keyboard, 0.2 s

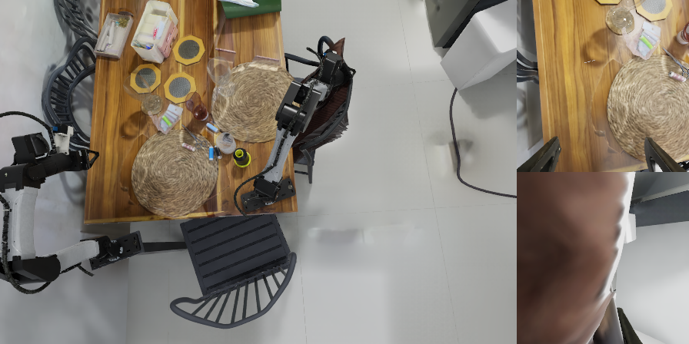R 245 1158 653, 69 54 47, 57 -82 11, 21. L -681 925 279, 13 87 48, 99 -12 -6, 80. Camera 1160, -11 97 22, 99 11 0

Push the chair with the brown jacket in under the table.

R> a1 r7 w3 i1 x21 L> d53 f15 w4 e7 l3 x1
